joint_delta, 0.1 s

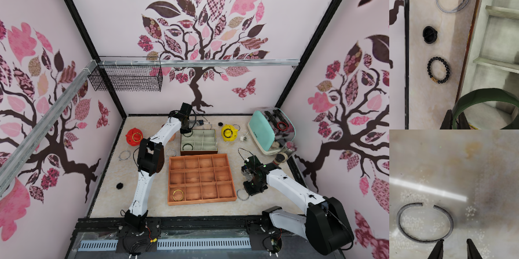R joints 18 67 35 -58 0 0, 151 -258 35, 0 -1 -100, 30 -95 0, 25. L joints -24 135 125 -48 -5 62, 542 86 105, 51 -12 -85, -86 -15 -49, 7. Camera -123 47 883, 64 -1 -77, -1 -100 0

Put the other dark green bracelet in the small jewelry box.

R503510498515500499501 L500494467528496493493
